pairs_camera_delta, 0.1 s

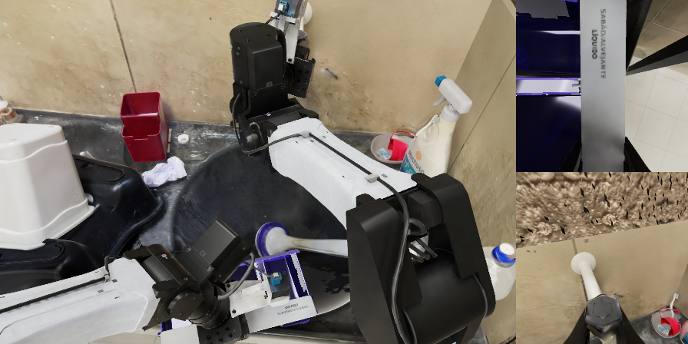R 62 -208 650, 38 -67 64, 92 35 -18, 25. L -30 247 649, 37 53 76, 24 74 -63, 36. Camera 691, 0 -65 -76

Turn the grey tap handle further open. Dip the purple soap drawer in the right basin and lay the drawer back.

R: position x=+0 y=+0 z=+1 rotation rx=-0.4 ry=+10.1 rz=+2.0 grip=-25 | L: position x=+2 y=+1 z=-2 rotation rx=+0.4 ry=+1.3 rz=+0.8 grip=-36
